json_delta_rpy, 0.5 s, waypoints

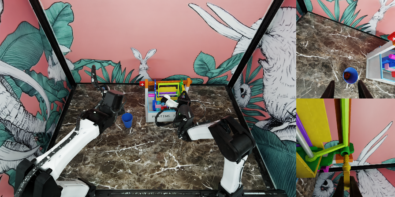R 467 -158 214, 97 -23 7, -8 -3 100, 7. L 358 201 245, 78 8 -62, 26 -94 21, 35. Camera -136 48 887, 64 -1 -76, 0 -100 1

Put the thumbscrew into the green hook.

{"right": {"position": {"x": 1.1, "y": 3.2, "z": -2.5}, "rotation": {"roll": -0.5, "pitch": 0.3, "yaw": 1.3}, "grip": 0.00}, "left": {"position": {"x": 0.0, "y": 0.1, "z": -0.2}}}
